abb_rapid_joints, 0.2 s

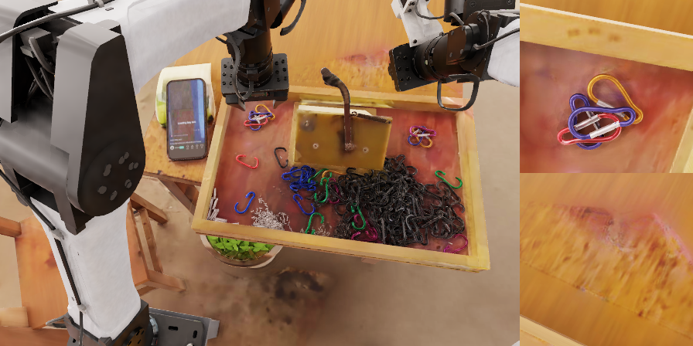R joints 9 112 79 -22 -9 -14, 486 -132 82, 53 23 -81, 41 -91 1, 22. L joints -18 121 98 -64 -2 -29, 399 103 67, 7 2 -100, 18 -98 -1, 52. Camera 62 7 558, 38 14 -91, 16 -98 -8
T_ROB_R: MoveAbsJ [8.7,112.4,78.7,-21.8,-8.7,-13.6], vmax, fine, tool0;
T_ROB_R: g_MoveTo 22.1;
T_ROB_L: MoveAbsJ [-18.4,120.7,97.8,-63.8,-2.0,-29.3], vmax, fine, tool0;
T_ROB_L: g_MoveTo 52.3;

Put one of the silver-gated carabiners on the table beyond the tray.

T_ROB_R: MoveAbsJ [11.0,126.0,100.4,-32.0,-20.8,-28.9], vmax, fine, tool0;
T_ROB_R: g_MoveTo 20.7;
T_ROB_L: g_MoveTo 51.7;
